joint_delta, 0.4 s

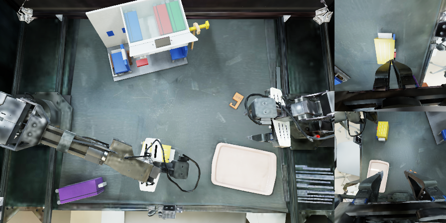R joints 3 -46 48 6 53 3, -36 -226 196, -12 55 -83, 99 1 -13, 63. L joints -21 21 0 4 69 -18, -142 65 82, 6 -2 -100, -99 9 -6, 0. Camera -112 0 867, 17 1 -99, 1 -100 -1

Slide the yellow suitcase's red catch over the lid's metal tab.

R571632628688047413501 L354471567684483239500
